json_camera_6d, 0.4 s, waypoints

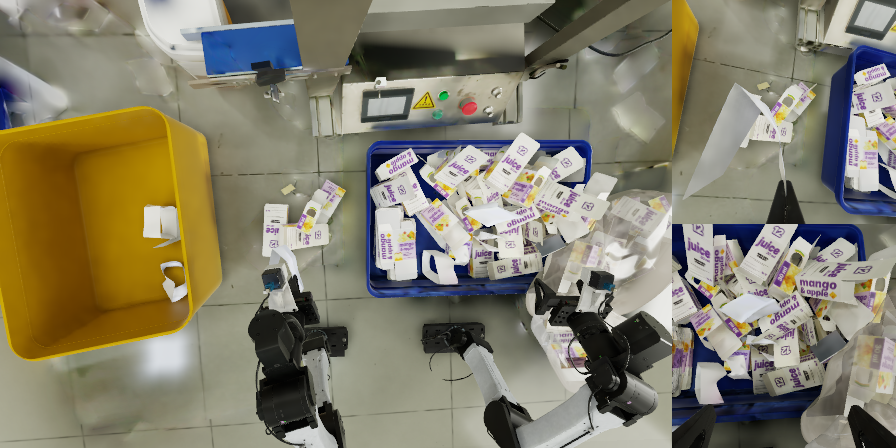R 502 136 778, 1 -61 79, 100 3 1, 95. L -86 118 719, 0 -64 76, 98 -16 -14, 0. Camera 1063, 6 11 -99
{"right": {"position": [0.502, 0.136, 0.778], "rotation": [0.031, -0.788, -0.615, 0.999, 0.029, 0.012], "gripper": 0.095}, "left": {"position": [-0.086, 0.118, 0.719], "rotation": [-0.214, -0.748, -0.629, 0.977, -0.162, -0.140], "gripper": 0.000}}

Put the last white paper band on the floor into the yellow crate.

{"right": {"position": [0.571, 0.159, 0.741], "rotation": [-0.028, -0.677, -0.735, 0.997, 0.036, -0.071], "gripper": 0.095}, "left": {"position": [-0.248, 0.102, 0.666], "rotation": [-0.467, -0.508, -0.724, 0.828, -0.539, -0.156], "gripper": 0.000}}
